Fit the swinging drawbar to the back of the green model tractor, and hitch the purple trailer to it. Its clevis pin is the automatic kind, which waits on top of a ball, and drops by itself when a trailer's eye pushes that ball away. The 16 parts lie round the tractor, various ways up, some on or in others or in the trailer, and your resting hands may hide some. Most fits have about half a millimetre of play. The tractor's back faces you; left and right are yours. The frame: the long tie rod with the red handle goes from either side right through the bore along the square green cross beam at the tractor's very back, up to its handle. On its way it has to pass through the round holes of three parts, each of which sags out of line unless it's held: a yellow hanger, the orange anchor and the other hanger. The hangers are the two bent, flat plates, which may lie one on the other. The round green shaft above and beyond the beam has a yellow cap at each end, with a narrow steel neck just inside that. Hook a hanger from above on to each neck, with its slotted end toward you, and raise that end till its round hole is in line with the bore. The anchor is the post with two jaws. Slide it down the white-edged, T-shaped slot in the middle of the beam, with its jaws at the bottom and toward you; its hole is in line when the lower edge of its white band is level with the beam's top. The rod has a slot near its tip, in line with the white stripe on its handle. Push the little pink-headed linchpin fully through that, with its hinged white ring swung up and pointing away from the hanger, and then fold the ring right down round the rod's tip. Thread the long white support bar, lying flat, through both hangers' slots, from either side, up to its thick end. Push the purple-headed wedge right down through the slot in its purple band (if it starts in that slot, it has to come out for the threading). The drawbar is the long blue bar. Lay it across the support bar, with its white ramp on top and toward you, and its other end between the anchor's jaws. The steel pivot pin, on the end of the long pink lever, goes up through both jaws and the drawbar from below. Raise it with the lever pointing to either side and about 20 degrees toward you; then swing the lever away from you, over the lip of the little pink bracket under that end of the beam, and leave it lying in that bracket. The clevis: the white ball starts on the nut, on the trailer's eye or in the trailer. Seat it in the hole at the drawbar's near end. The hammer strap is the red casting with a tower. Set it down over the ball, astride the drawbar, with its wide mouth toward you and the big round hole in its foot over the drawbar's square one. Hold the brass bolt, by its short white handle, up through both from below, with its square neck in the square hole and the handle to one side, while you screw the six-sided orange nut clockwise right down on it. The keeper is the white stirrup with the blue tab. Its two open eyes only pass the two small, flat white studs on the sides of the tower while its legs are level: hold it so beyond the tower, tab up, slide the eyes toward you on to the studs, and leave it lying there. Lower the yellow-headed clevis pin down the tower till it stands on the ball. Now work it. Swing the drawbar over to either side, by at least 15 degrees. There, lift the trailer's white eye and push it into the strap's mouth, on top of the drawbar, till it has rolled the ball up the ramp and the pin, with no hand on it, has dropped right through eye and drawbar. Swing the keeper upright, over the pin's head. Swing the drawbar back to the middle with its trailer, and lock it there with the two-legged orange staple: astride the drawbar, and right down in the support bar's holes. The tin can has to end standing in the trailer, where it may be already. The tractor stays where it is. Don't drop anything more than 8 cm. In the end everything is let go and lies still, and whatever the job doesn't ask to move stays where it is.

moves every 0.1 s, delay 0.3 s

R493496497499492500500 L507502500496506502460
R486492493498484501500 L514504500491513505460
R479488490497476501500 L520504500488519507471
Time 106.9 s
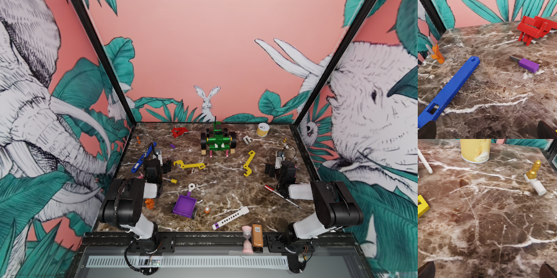C551 R599706372514548587599488491092 L433700374478538590597520515091

R475486489497473501500 L524499502487522507491
R471490487495470501500 L525498503487523507495
R468492486494469501500 L526502501485524508500
R469489488495468501500 L526506498484524508500
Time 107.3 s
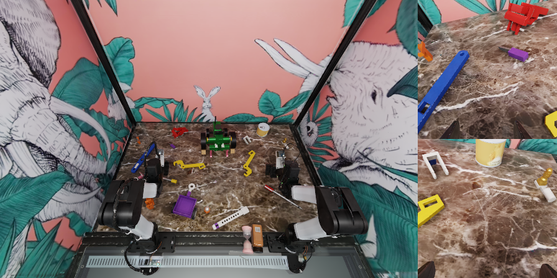C551 R596702370502548588599489504092 L437702374486545588597524503046

R468485490497468502500 L527507496483525508500
R469484488497468502500 L527506495484525508500
R468484486496468502500 L527505495484525508500
R469483485496468502500 L527507494483525508500
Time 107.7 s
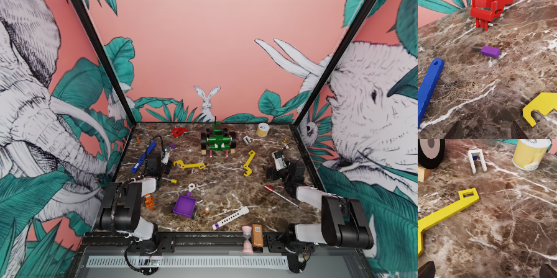C551 R589700367478552582595491531092 L443702375501556583593530479043

R469483484497468502500 L528509493482526508500
R469485482496468503500 L528513491481526507500
R469488480495468503500 L527514489481525507500
R470490479494468503500 L527514488481525507500
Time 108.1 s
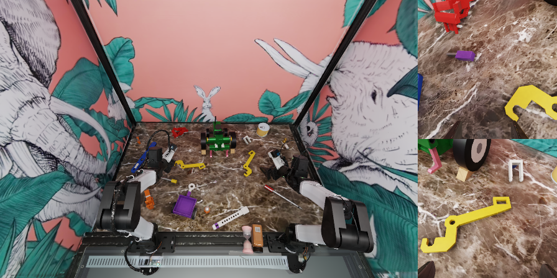C551 R581695364455554571582493557092 L450702376513567573583533455043

R470490478494469504500 L528512487481525507500
R477493480495477504500 L527511487481525507500
R484496483496485504500 L526510486481525507500
R489498486496491503500 L525510485481525507500
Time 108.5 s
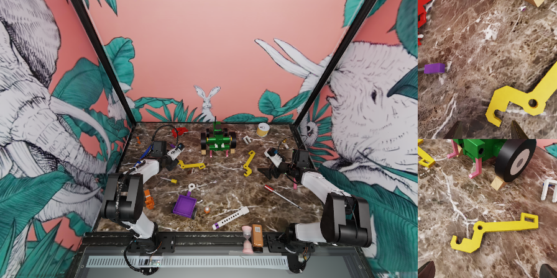C551 R574691362437555554563495578092 L457704377522579558568530433043

R492497491497494503500 L524510484480525507500
R493496495498496503500 L517509483484518504500
R493495497498496503500 L515508483485517504500
R494496498499497502500 L514507482485515504500
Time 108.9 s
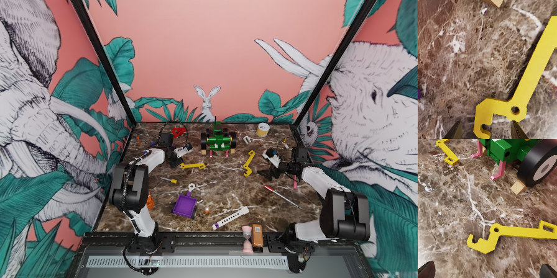C551 R571690358430556544552497585092 L464706377526588540548524416043

R496497498 L516505487486516503500
R498499498 L512504487489512502500
L509505485489510502500
L509504485489510502500
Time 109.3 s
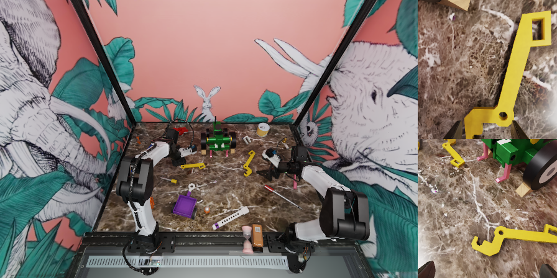C551 R570689358428555542550499587092 L469707376526593526533516407043

L511504489489511502500
L512504489489511502500
L509504488489510502500
L506503487490507502500
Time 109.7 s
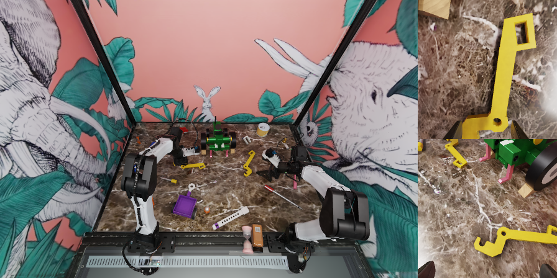C551 R569689357427555541549500587092 L471708375526595517524511404043

L503502487492505501500
L501502488493503500500
L501502490494502500500
L502501491495502500500
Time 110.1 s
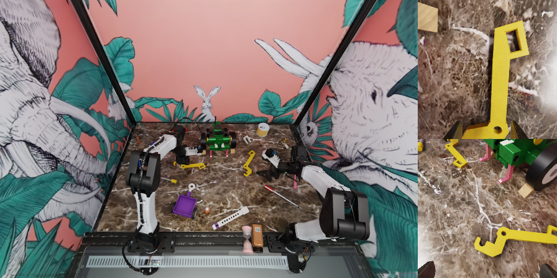C551 R569689357427555541549500587092 L474709375525596511516507402043

L502501493496501500500
L502501494
L502500497
hold
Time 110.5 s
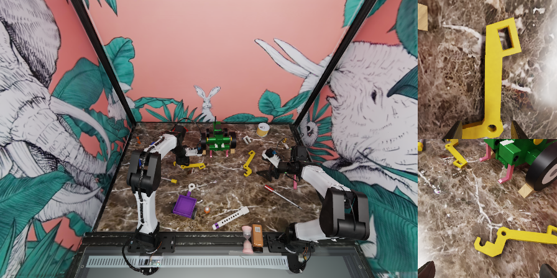C551 R569689357427555541549500587092 L474709374524597507514504401043

hold
hold
hold
hold
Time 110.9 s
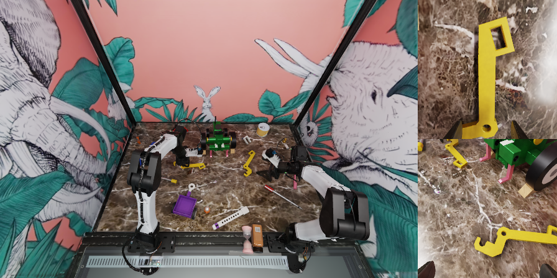C551 R569689357427555541549500587092 L474709372524597505514502401043

hold
L502507501500500499500
L503512501
L504516501500501498500
L503515500
L502515499
L502514499
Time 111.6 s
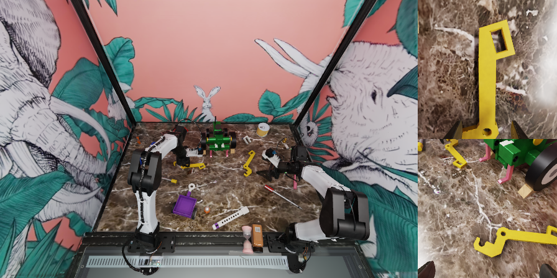C551 R569689357427555541549500587092 L475710373525597505514501401043

L502514499
L501515498
L501515498
L500512498
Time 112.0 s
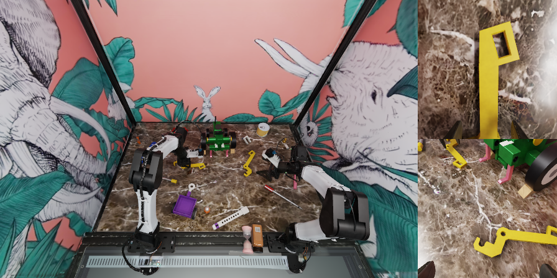C551 R569689357427555541549500587092 L476713373526596505513501401043

L500509498
L500506498
L500506497
L499506497
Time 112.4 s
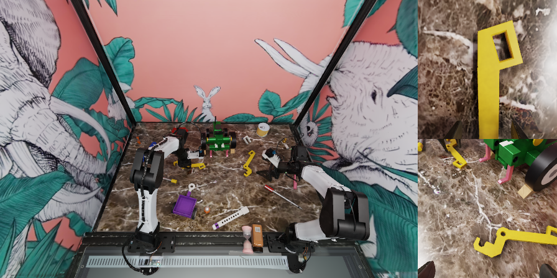C551 R569689357427555541549500587092 L476716373526596505513501401043

L499506496
L499504497
L499502498
hold
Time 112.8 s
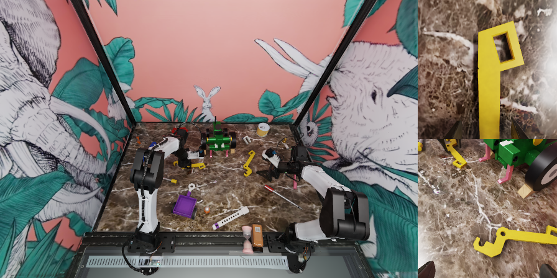C551 R569689357427555541549500587092 L476716373526596505512502401043

hold
hold
hold
hold
